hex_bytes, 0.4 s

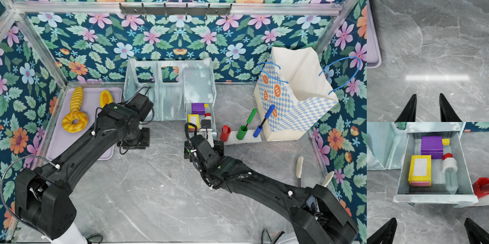R 76 732 364, -6 63 78, 100 4 5, 92. L -151 710 344, -1 99 17, 100 1 1, 30. Camera 853, 1 85 53, 100 -1 0

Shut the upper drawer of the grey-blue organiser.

7F37FE812806803806000805802800800800800AD6
